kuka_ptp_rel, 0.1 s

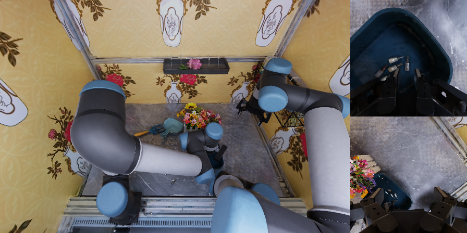R joints -205 -116 116 -89 -91 17, 329 -310 317, -1 -1 -100, -67 -74 1, 85. L joints -256 -77 122 -135 -90 52, 243 -121 67, 0 1 -100, -79 62 0, 25. Camera -120 36 880, 64 2 -77, 1 -100 -2

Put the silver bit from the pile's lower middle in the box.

L: PTP_REL {A1 0.09, A2 -0.73, A3 -0.20, A4 0.93, A5 0.00, A6 0.09}
L: GRIP(25.5)
